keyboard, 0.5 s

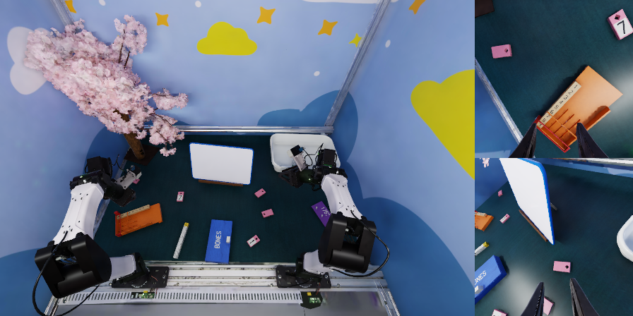R 198 698 484, -70 54 46, 68 33 65, 25. L -436 742 403, 1 94 35, 86 17 -48, 40. Camera 894, 1 78 63, 100 -1 0

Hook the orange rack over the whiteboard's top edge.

R> d50 r7 s42 k5 e25 l11 L> a15 f51 w2 k11 e24 j3 z6
